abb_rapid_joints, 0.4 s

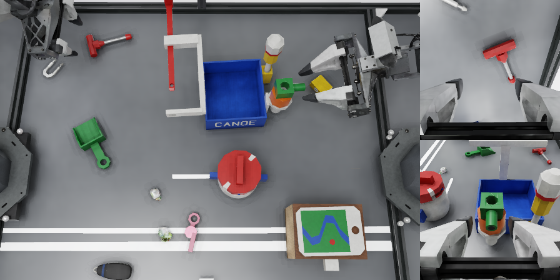R joints -66 -8 63 93 59 -142, 155 -195 142, -7 93 -37, 100 8 1, 45. L joints 65 -1 37 -19 44 -97, 291 285 91, 10 -29 -95, 99 -8 13, 64. Camera -158 -16 821, 29 1 -96, 0 -100 -1
T_ROB_R: MoveAbsJ [-66.0,-7.7,63.3,92.9,58.8,-142.2], vmax, fine, tool0;
T_ROB_R: g_MoveTo 44.8;
T_ROB_L: MoveAbsJ [65.4,-1.4,36.9,-18.8,44.0,-96.6], vmax, fine, tool0;
T_ROB_L: g_MoveTo 64.3;

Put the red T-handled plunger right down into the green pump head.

T_ROB_R: g_MoveTo 45.8;
T_ROB_L: MoveAbsJ [75.8,2.0,40.2,-38.1,40.3,-94.0], vmax, fine, tool0;
T_ROB_L: g_MoveTo 64.7;
